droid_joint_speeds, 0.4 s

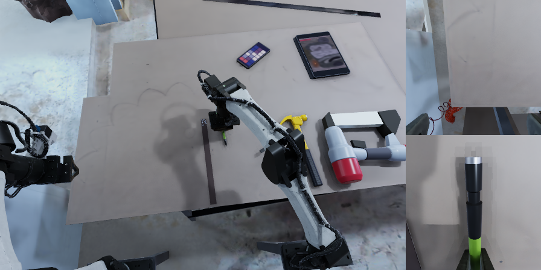R joints 27 153 145 -82 0 23, 450 -72 23, -1 -1 -100, 6 -100 1, 10. L joints 26 89 86 -77 5 25, 280 420 197, 19 0 -98, 0 -100 0, 92. Camera 80 26 791, 42 -2 -91, -10 -100 -2

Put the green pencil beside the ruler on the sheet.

[0.00, 0.00, 0.09, -0.07, -0.01, 0.00, 1.00, 0.00, 0.00, 0.00, 0.00, 0.00, 0.00, 0.02]
